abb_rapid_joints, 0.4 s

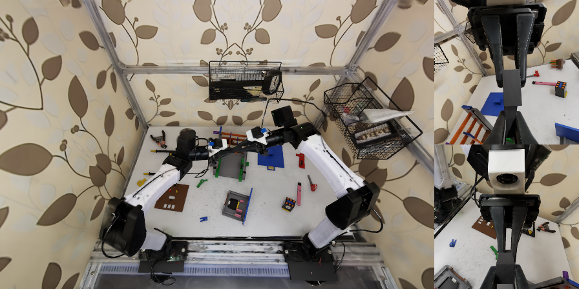R joints 23 97 100 -53 -62 -64, 301 -16 345, -7 93 -35, 94 18 29, 15. L joints -24 80 59 7 55 32, 307 24 313, 19 -97 -14, -93 -13 -34, 9. Camera -127 70 889, 63 1 -78, 1 -100 -1
T_ROB_R: MoveAbsJ [23.4,96.9,99.9,-53.1,-62.2,-64.2], vmax, fine, tool0;
T_ROB_R: g_MoveTo 14.8;
T_ROB_L: MoveAbsJ [-23.9,80.1,59.1,7.2,54.7,31.6], vmax, fine, tool0;
T_ROB_L: g_MoveTo 9.5;

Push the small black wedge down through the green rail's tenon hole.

T_ROB_R: MoveAbsJ [23.5,96.7,100.4,-53.4,-62.2,-64.3], vmax, fine, tool0;
T_ROB_R: g_MoveTo 0.0;
T_ROB_L: MoveAbsJ [-23.9,80.1,59.2,7.5,54.7,31.6], vmax, fine, tool0;
T_ROB_L: g_MoveTo 0.0;
